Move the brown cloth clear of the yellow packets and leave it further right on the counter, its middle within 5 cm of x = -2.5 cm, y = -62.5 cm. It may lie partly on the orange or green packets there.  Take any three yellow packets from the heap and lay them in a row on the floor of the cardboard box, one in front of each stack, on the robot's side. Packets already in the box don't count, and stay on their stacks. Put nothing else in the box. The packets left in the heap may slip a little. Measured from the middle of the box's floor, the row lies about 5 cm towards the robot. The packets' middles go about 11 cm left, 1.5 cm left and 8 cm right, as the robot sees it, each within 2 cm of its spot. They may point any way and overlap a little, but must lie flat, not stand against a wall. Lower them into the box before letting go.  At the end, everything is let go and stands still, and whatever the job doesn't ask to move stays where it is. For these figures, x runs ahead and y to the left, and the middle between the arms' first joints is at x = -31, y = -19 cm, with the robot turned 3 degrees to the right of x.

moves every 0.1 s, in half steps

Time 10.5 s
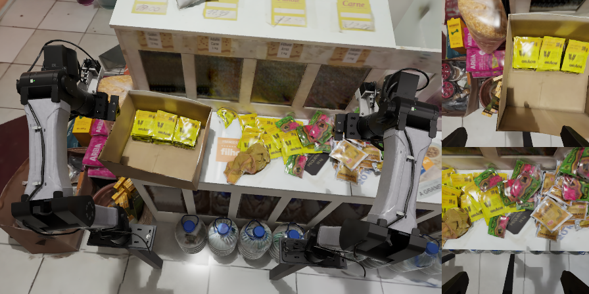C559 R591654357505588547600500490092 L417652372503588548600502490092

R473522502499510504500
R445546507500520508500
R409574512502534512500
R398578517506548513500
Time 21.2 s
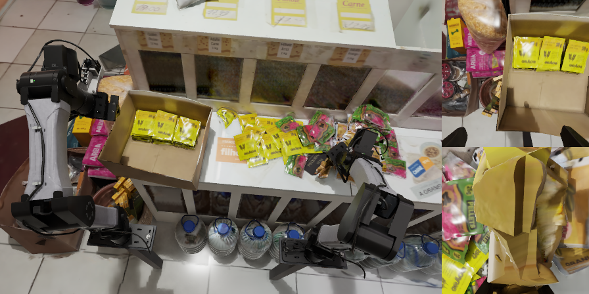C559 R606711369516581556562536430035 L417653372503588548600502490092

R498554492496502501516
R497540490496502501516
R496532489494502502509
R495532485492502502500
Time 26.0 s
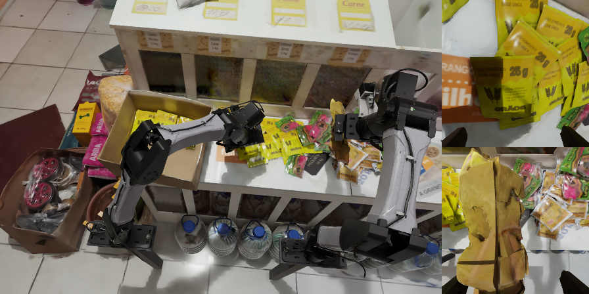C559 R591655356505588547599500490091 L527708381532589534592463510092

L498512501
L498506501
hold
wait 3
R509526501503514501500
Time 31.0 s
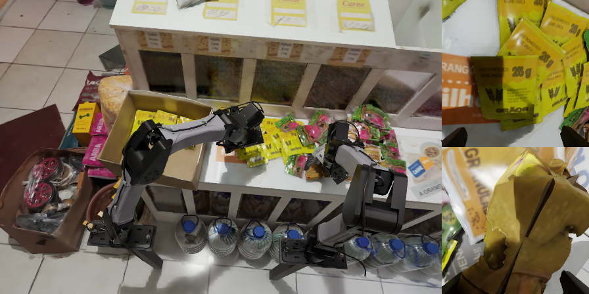C559 R604720363537590524549503413091 L527709381531589533592463511092

R473500502482500535500
R475498500484500534500
R475498500483500533500
R475496495488500527500
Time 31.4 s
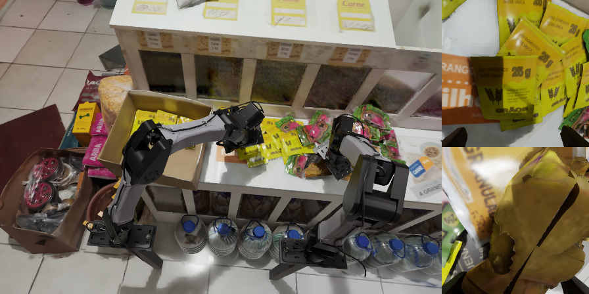C559 R604720365526595518547503412091 L527709382531589533592463511092

R477496495492498521500
R479496492495498516500
R481496493496498514500
R482494495495498512500
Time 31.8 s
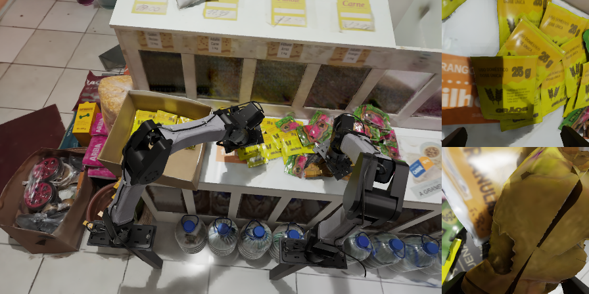C559 R603720365523596516547503412091 L527709382531589533592463511092

R482494495495498512500
R486494496497498509500
R491498497498500507500
R495500497
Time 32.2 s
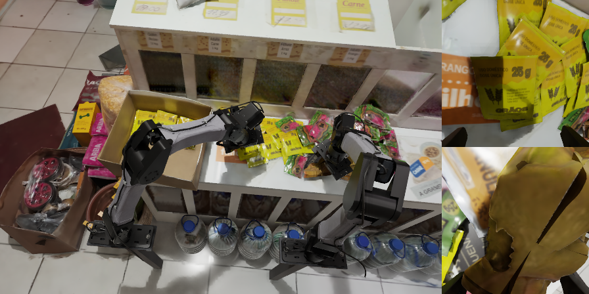C559 R601719365519597515548504412091 L527709382531589533592463511092

hold
hold
hold
R503498501
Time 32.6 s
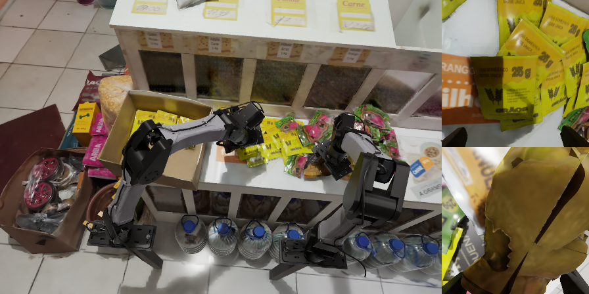C559 R600719364518597514548504412091 L527709382531589533592463511092

R503498503
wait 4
R504504501494500495500
R504510501489500491500
R506514500484500488500
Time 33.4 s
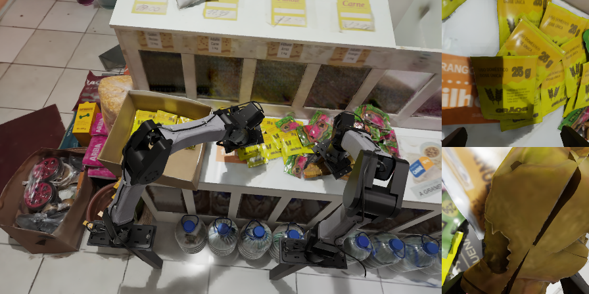C559 R601720365519597512547502412091 L527709382531589533592463511092

R507514496479500486500
R505514494476498484500
R502514493476498484500
R503514489476498484500
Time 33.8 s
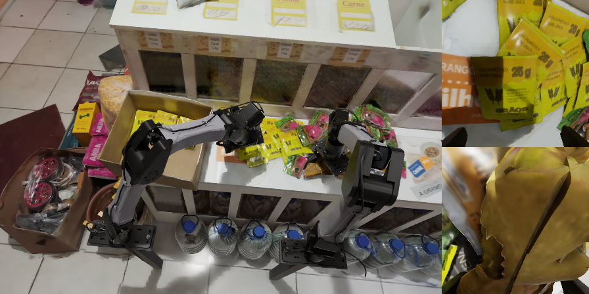C559 R602722367523597505546493411091 L527709382531589533592463511092

R504514486476498484500
R503508484481498487500
R501504483486498490500
R501500483489498491500
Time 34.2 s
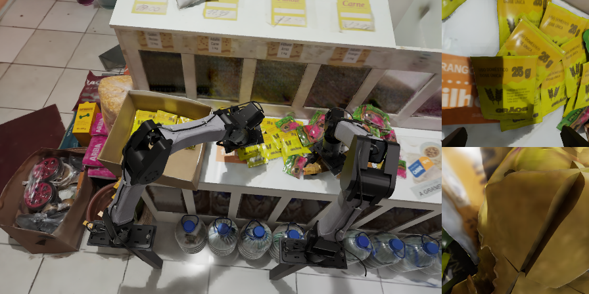C559 R603724367526596498545486412091 L527709382531589533592463511092

R500500485491498492500
R498500488491496492500
R498500488492496494500
R498500488492498494500
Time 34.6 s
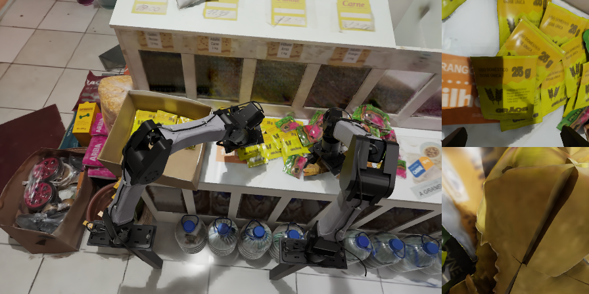C559 R602724366529596496546483413091 L527709382531589533592463511092

R501502491495498497500
R500500494
hold
hold
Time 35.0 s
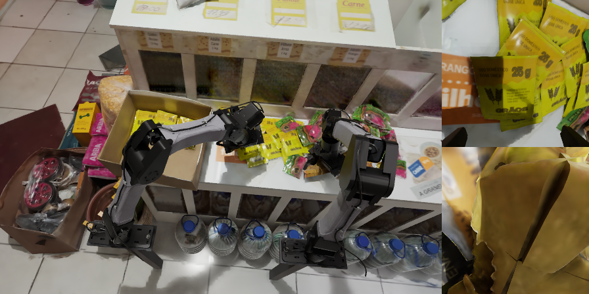C559 R603724365530595495546481413091 L527709382531589533592463511092

hold
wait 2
R494500500502506499500
R487498500503514501500
R481496500503520501500
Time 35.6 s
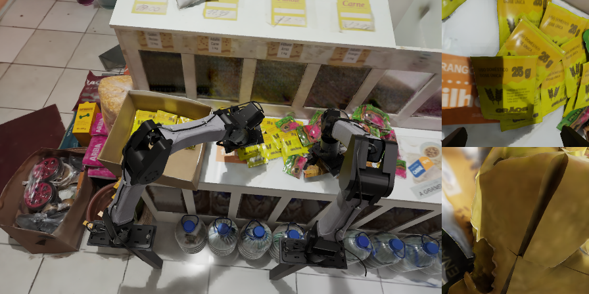C559 R602724365530595494544481412091 L527709382531589533592463511092

R479496498503524503500
R479494500505528503500
R479494500505528503500
R478486503507528502500
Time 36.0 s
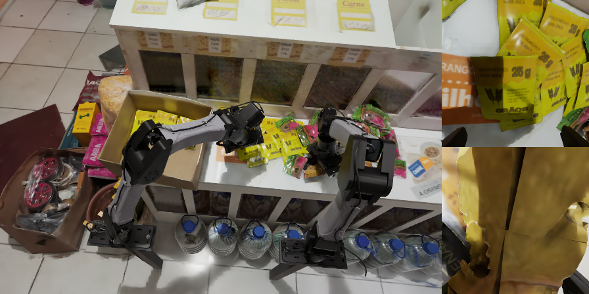C559 R599723364529595492534482408091 L527709382531589533592463511092

R477476505509528501500
R479456507511526501500
R480438508515524500500
R482430510516520499500
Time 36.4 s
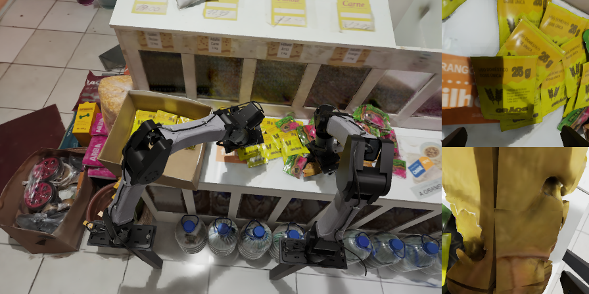C559 R597720365529595491525483405091 L527709382531589533592463511092

R484424509518518498500
R491442505515514500500
R496462501510510499500
R497478499506508500500
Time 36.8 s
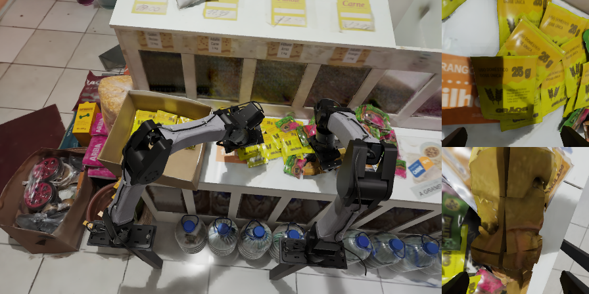C559 R595713366530595494519488403091 L527709382531589533592463511092

R498480501506506500500
R499480503506504500500
R499480504506502500500
R499482504506502500500
